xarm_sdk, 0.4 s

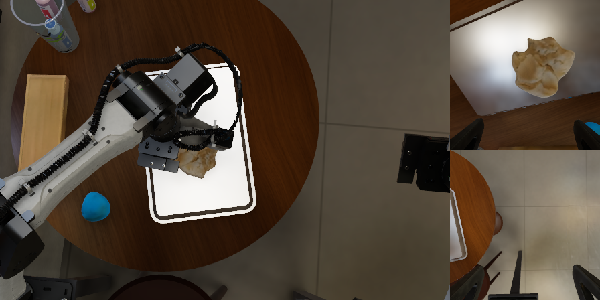R 278 -360 305, 45 -2 -89, -1 -100 1, 94. L 309 44 117, 4 -6 -100, -99 12 -5, 94. Camera 103 -68 1091, 19 2 -98, 8 -100 0
right.set_servo_cartesian([278.2, -360.4, 304.9, 179.1, -27.0, 0.0])
right.set_gripper_position(850)
left.set_servo_cartesian([309.1, 43.6, 116.9, -177.2, -3.1, -96.8])
left.set_gripper_position(850)

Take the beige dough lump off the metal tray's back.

left.set_servo_cartesian([300.9, 29.7, 108.2, -180.9, -2.2, -107.1])
